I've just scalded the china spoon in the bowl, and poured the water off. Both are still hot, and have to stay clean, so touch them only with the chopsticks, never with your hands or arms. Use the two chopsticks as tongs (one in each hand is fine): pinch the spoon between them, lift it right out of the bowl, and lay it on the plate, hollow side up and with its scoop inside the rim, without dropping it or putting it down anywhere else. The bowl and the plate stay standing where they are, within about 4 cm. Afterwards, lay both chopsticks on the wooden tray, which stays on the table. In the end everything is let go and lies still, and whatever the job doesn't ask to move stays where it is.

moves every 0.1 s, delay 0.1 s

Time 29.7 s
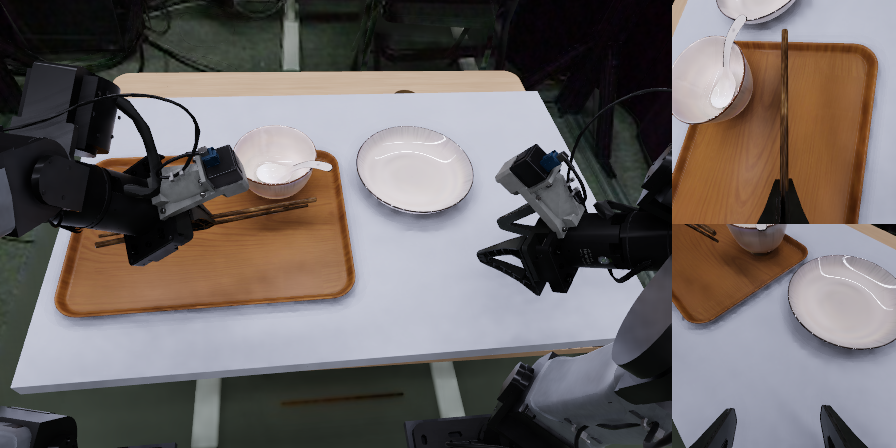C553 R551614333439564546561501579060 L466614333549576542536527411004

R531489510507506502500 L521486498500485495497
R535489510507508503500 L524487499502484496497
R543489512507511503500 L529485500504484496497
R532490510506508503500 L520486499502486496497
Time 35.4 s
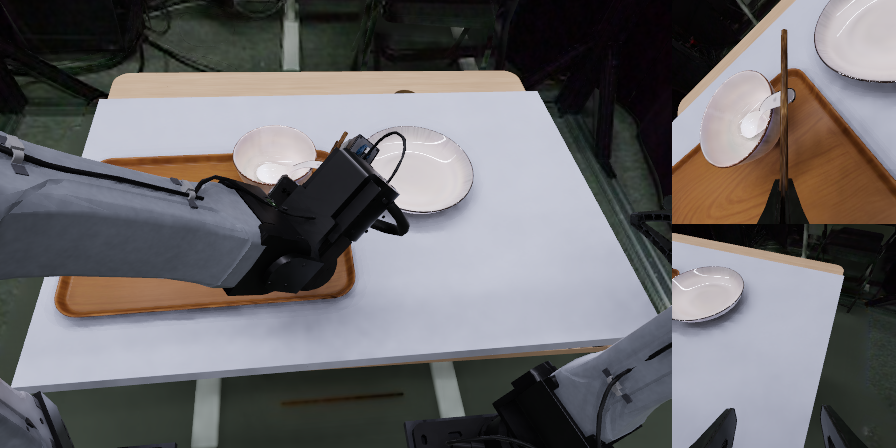C553 R596607340460553575589501546060 L490620347496560580581549468004

L495499502
L494499503
L495499503
L497500502
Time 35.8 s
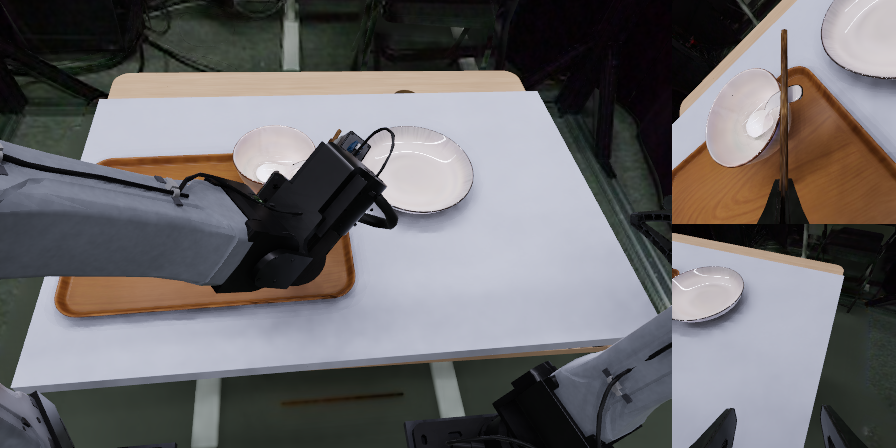C553 R596607340460553575589501546060 L487619348496560580581549468004

hold
hold
hold
hold
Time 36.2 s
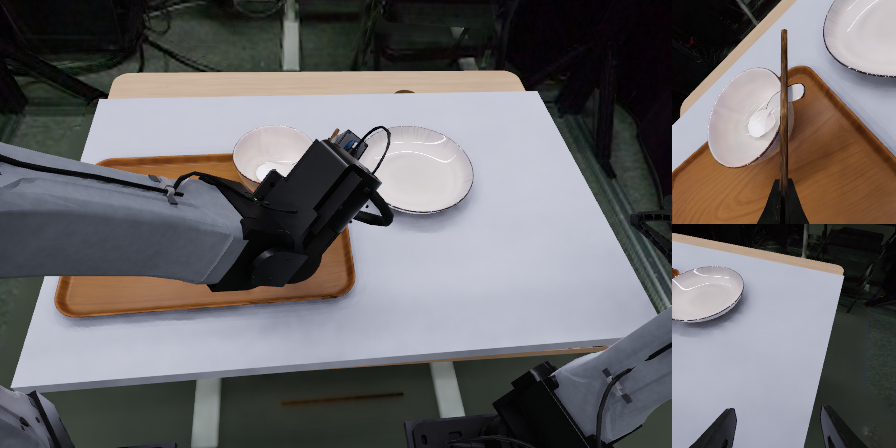C553 R596607340460553575589501546060 L487620348496560580581549467004

L500500500501501504497
L500499500503500507497
L499499500504500510497
L499499501505499512497
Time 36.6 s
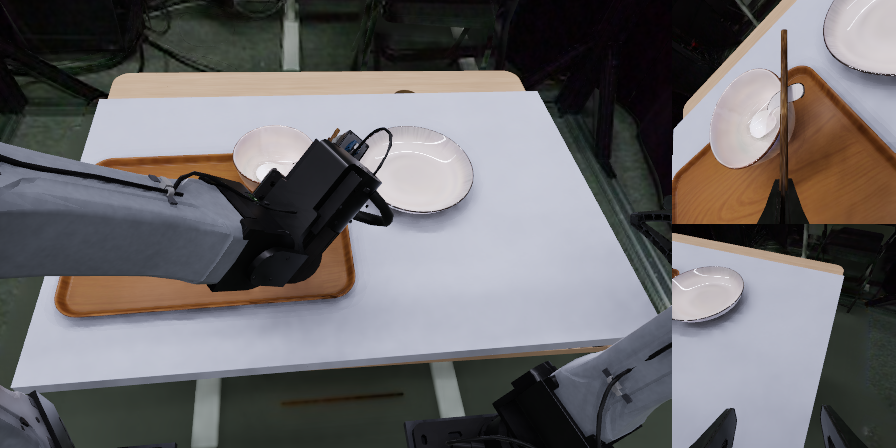C553 R596607340460553575589501546060 L487619348495559580579551467004

L500500500505499513497
L502501500505500514497
L502500500505500514497
L503499501506500514497
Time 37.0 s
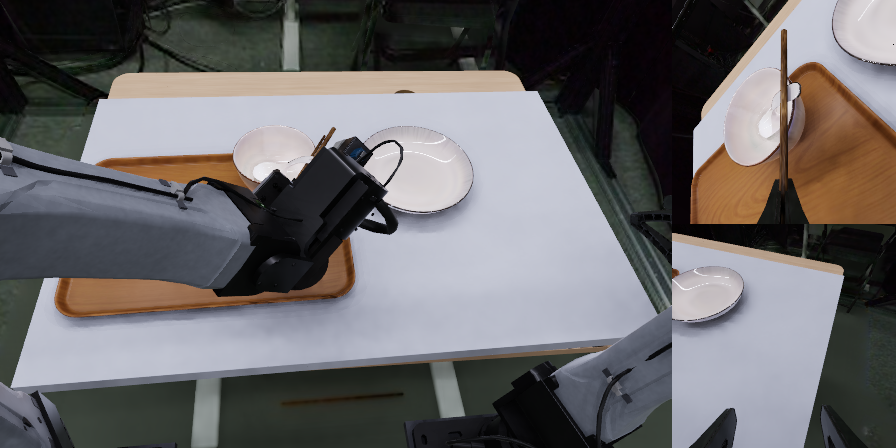C553 R596607340460553575589501546060 L485619348488555583573562470004

L503498501506499514497
L503497501506499514497
L503493502505499512497
L502490503505499510497
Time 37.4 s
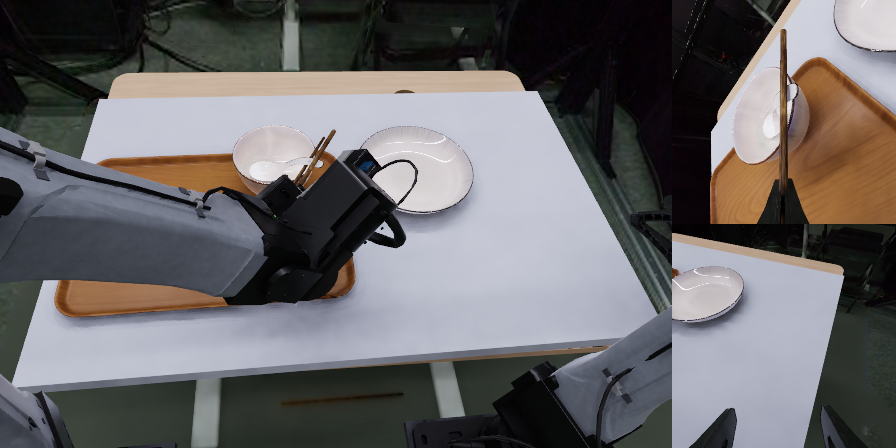C553 R596607340460553575589501546060 L484619348483550585565571472004

L503484504505499508497
L505479503505499507497
L506470503504499505497
L507462503504499502497
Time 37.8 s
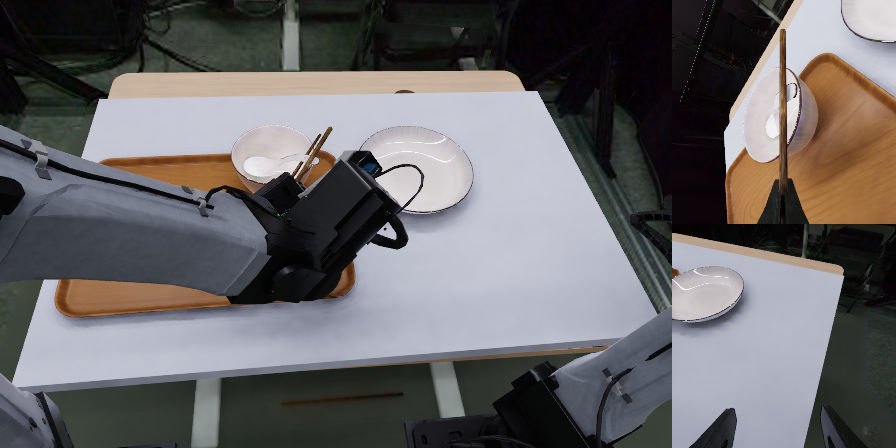C553 R596607340460553575589501546060 L483617348479548585559576472004

L509451503505499499497
L510444503506500497497
L511445503506500497497
L511448502505500497497
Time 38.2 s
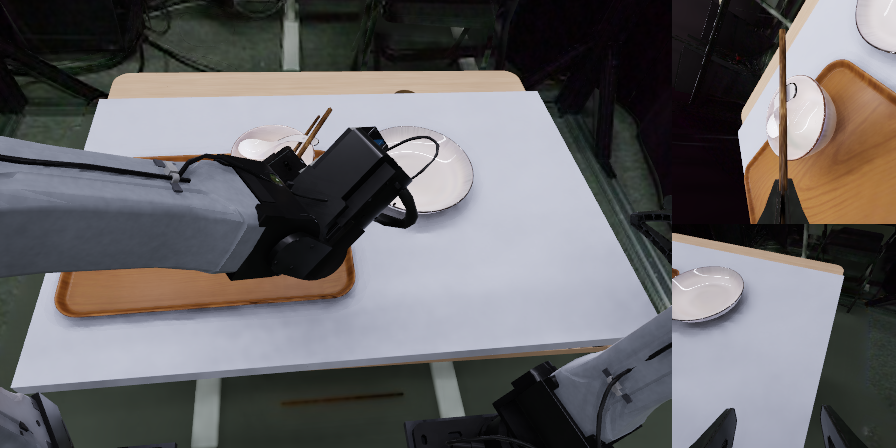C553 R596607340460553575589501546060 L483606348478548585558576472004

L511463501504500498497
L510475501505500498497
L508484500504500498497
L507487500504500499497
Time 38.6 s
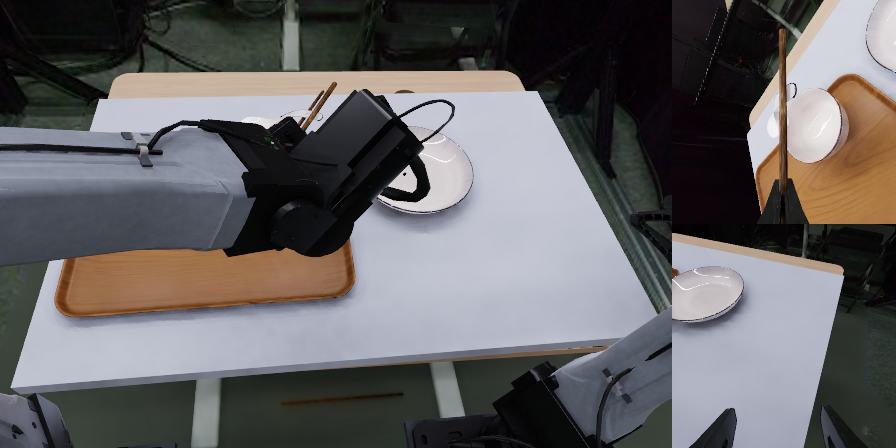C553 R596607340460553575589501546060 L484599349478547586559576473004

L507487500504500499497
L507487500503500499497
L506488501503500498497
L504491501
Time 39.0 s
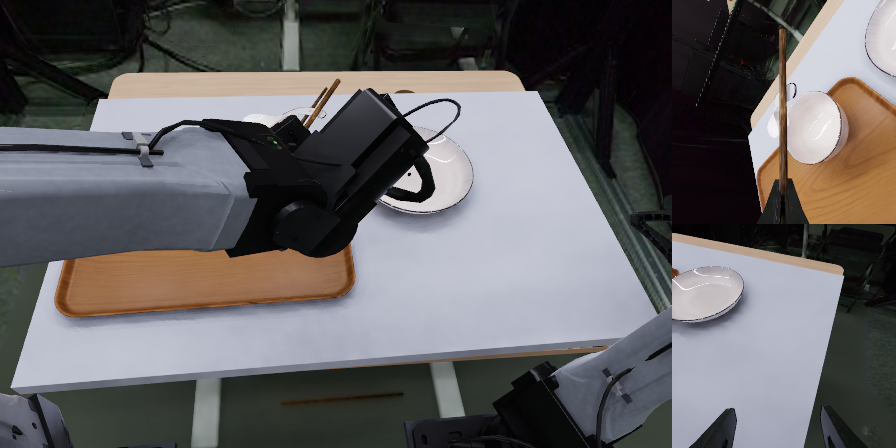C553 R596607340460553575589501546060 L485596349479545587559576474004

L501496500
L501498500
hold
hold
